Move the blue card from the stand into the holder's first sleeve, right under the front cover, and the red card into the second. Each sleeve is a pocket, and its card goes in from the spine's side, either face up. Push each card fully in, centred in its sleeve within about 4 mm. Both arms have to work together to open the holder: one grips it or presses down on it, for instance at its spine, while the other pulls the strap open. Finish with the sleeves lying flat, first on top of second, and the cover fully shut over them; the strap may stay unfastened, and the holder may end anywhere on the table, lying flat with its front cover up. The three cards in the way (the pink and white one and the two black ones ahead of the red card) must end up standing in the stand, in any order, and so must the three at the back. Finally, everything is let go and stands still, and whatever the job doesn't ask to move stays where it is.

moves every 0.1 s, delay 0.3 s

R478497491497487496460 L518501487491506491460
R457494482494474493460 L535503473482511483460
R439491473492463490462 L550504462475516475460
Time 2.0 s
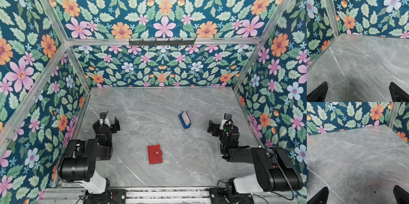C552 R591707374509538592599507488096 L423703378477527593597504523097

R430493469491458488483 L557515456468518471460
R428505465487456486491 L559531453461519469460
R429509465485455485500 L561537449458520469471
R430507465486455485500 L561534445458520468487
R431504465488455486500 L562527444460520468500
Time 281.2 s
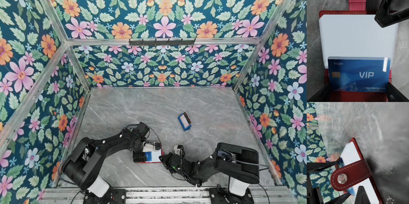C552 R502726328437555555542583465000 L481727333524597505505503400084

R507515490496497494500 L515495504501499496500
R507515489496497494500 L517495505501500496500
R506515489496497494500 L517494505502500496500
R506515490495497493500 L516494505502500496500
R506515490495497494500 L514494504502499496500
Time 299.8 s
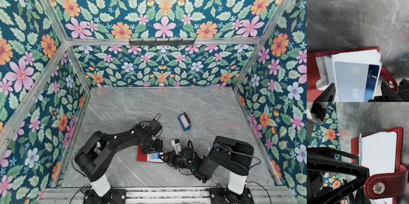C552 R502720326413538533538592494001 L498723335531595499595469499071

L493488500
L490475500
L477474501501502497500
L464477502501502491500
L453486499499503488500
L465497492497505492500
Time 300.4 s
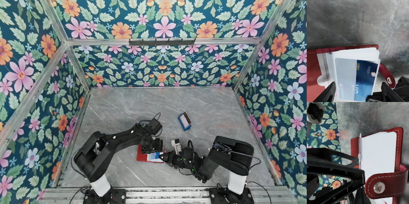C552 R502720326413538533538592494001 L496719335531595500595469499072

L470499489497508490500
L471498489498509487500
L461495491499508484500
L470494491500507487500
R498494499499496500540 L474494489500509486500
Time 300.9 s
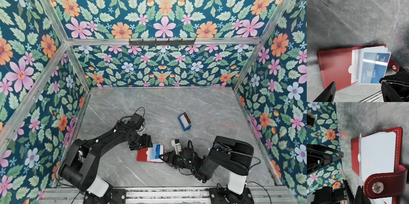C552 R502720326413538533538592494001 L480716338543590500590457501072

R497489499498493501540 L473494487499510485500
R495484498497490501540 L464494488498509483500
R495485498498491501540 L473497487498508486500
R495484495496488501540 L476495487498510485500
R495485493495486500526 L475491490500510483500
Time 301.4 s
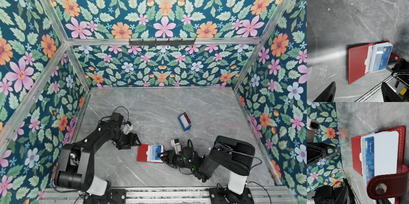C552 R501718327412537529537593495046 L464714339556583501583444501072

R494481494494484500510 L466489494500508481500
R495484493495486500500 L476490492500507484500
R490486491495488496500 L485489489500509485460
R486488491494490491500 L490488488500508486460
R477487494495493487500 L494489490500506488460
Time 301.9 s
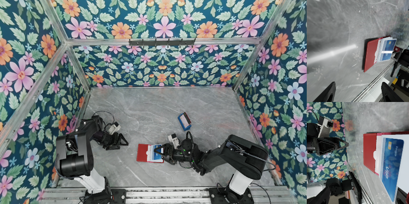C552 R498710328407534516534594497091 L448715340568574497574432500072

R472488495496495485500 L499491490499503491467
R470499493495497484500 L506491490499503493476
R471509495495500484500 L508492493498502494500
R473520498495501483500 L507492494498501494500
R474528499495502482500 L507493494498501495500
